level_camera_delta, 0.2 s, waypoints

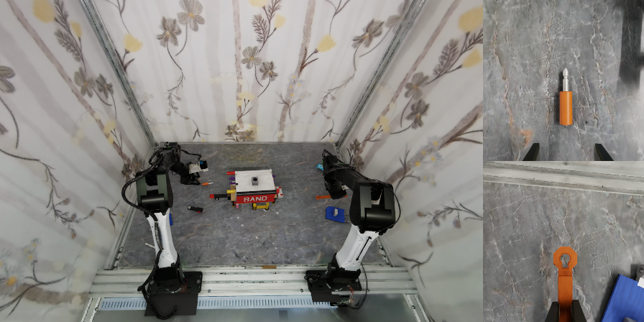R 479 839 487, 50 86 5, 12 -1 -99, 11. L -215 839 569, 50 86 7, 15 -1 -99, 41. Camera 893, 1 77 64, 100 -1 0

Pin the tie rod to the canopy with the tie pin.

R500500499500500499489 L505509502501499501501
